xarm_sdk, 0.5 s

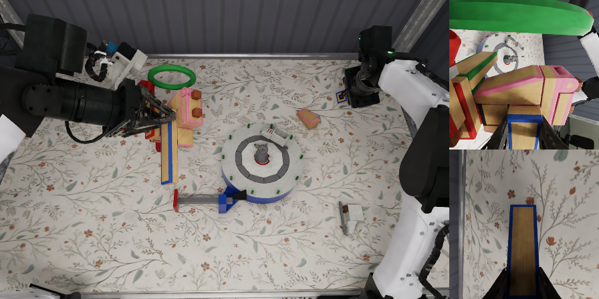R 531 -371 81, 45 -22 -86, -89 -17 -42, 31. L 300 96 289, 21 -79 -58, -19 -61 77, 31. Camera 3 4 709, 49 -2 -87, -1 -100 2
right.set_servo_cartesian([530.6, -370.7, 81.0, -154.0, -16.1, -86.8])
right.set_gripper_position(279)
left.set_servo_cartesian([300.3, 95.9, 289.3, 127.1, -15.9, 2.8])
left.set_gripper_position(281)

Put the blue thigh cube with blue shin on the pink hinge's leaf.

right.set_servo_cartesian([569.0, -294.5, 145.2, -131.1, -12.1, -87.6])
right.set_gripper_position(0)
left.set_servo_cartesian([294.4, 80.5, 297.5, 122.3, 3.9, 8.0])
left.set_gripper_position(0)
